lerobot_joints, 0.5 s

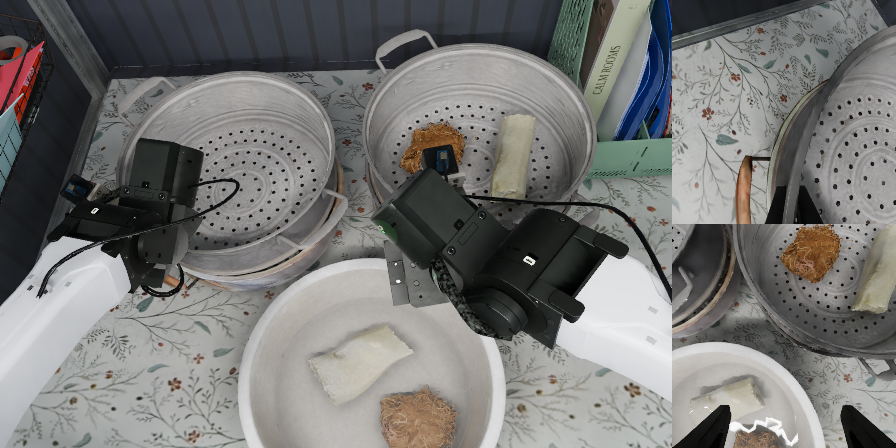R joints 52 91 84 -55 21 35, 288 -41 207, 54 11 -83, 20 -98 0, 78. L joints -11 83 62 -44 -31 -68, 341 320 147, 45 41 -79, 84 -49 22, 9. Camera 3 1 793, 48 11 -87, 6 -99 -10
{"right_j1.pos": 51.5, "right_j2.pos": 91.0, "right_j3.pos": 83.6, "right_j4.pos": -55.4, "right_j5.pos": 21.5, "right_j6.pos": 34.7, "right_grip.pos": 84, "left_j1.pos": -11.3, "left_j2.pos": 83.0, "left_j3.pos": 61.9, "left_j4.pos": -44.2, "left_j5.pos": -30.7, "left_j6.pos": -67.9, "left_grip.pos": 10}

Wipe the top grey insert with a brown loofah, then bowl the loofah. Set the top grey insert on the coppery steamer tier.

{"right_j1.pos": 30.9, "right_j2.pos": 114.3, "right_j3.pos": 117.1, "right_j4.pos": -73.3, "right_j5.pos": 14.7, "right_j6.pos": 31.5, "right_grip.pos": 80, "left_j1.pos": -11.3, "left_j2.pos": 82.3, "left_j3.pos": 59.2, "left_j4.pos": -39.9, "left_j5.pos": -30.5, "left_j6.pos": -67.9, "left_grip.pos": 0}
